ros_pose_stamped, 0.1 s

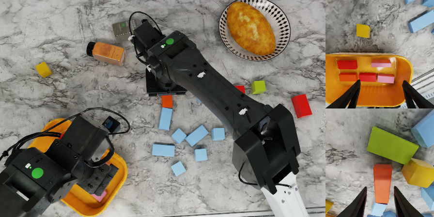R 392 -23 28, 3 3 -100, 0 -100 -3, 47. L 197 149 107, 12 -10 -99, -61 -79 1, 76. Camera 152 -3 749, 25 -1 -97, -6 -100 0
right_pose: {position: {x: 0.3920, y: -0.0232, z: 0.0284}, orientation: {x: -1.000, y: -0.002, z: -0.014, w: 0.015}}
right_gripper: {position: 0.0469}
left_pose: {position: {x: 0.1972, y: 0.1493, z: 0.1071}, orientation: {x: 0.944, y: -0.319, z: 0.076, w: 0.028}}
left_gripper: {position: 0.0762}

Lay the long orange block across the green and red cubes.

right_pose: {position: {x: 0.3881, y: -0.0269, z: 0.0126}, orientation: {x: -1.000, y: -0.006, z: 0.002, w: 0.000}}
right_gripper: {position: 0.0470}
left_pose: {position: {x: 0.1970, y: 0.1494, z: 0.1070}, orientation: {x: 0.944, y: -0.319, z: 0.075, w: 0.028}}
left_gripper: {position: 0.0767}
